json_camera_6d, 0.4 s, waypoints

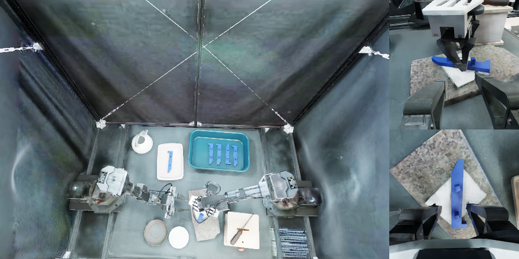R 41 417 1145, -2 45 89, 90 40 -18, 42. L -34 387 1133, 97 23 11, -16 88 -44, 34. Camera 1258, 2 -45 -89
{"right": {"position": [0.041, 0.417, 1.145], "rotation": [0.441, -0.799, 0.409, 0.897, 0.402, -0.183], "gripper": 0.042}, "left": {"position": [-0.034, 0.387, 1.133], "rotation": [0.199, -0.411, -0.889, -0.155, 0.883, -0.443], "gripper": 0.034}}

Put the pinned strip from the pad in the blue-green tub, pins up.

{"right": {"position": [0.046, 0.420, 1.152], "rotation": [0.444, -0.801, 0.403, 0.896, 0.400, -0.192], "gripper": 0.040}, "left": {"position": [-0.034, 0.387, 1.133], "rotation": [0.199, -0.411, -0.890, -0.155, 0.883, -0.443], "gripper": 0.034}}
